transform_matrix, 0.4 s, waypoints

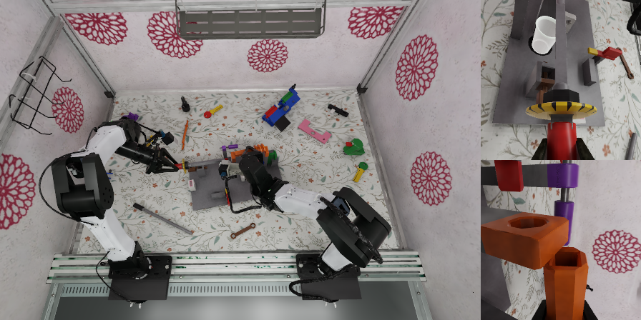R 366 -55 132, 89 17 -42, 41 8 91, 20. L 320 204 114, -13 -79 -61, -90 -16 40, 21. Camera -42 -35 905, 44 1 -90, -1 -100 -2
right matrix: -0.191 0.411 0.891 0.366 0.982 0.083 0.172 -0.055 -0.004 0.908 -0.419 0.132; gripper: 0.020
left matrix: 0.416 -0.901 -0.127 0.320 -0.597 -0.164 -0.785 0.204 0.686 0.403 -0.606 0.114; gripper: 0.021

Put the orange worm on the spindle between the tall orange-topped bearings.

right matrix: -0.183 0.420 0.889 0.366 0.983 0.082 0.163 -0.056 -0.004 0.904 -0.428 0.116; gripper: 0.000
left matrix: 0.417 -0.900 -0.128 0.320 -0.597 -0.164 -0.785 0.204 0.686 0.404 -0.605 0.114; gripper: 0.000
